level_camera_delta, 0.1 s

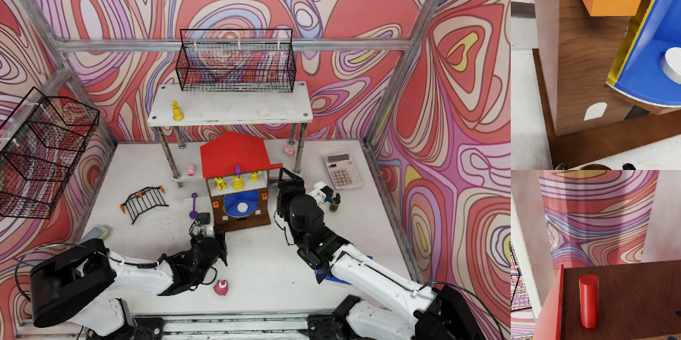R 75 611 454, -20 14 97, 3 99 -13, 70. L -124 793 390, 20 44 88, 97 -20 -12, 28. Camera 873, 0 78 63, 100 1 0

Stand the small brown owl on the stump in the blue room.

R500500500500500500501 L547436523536520508494
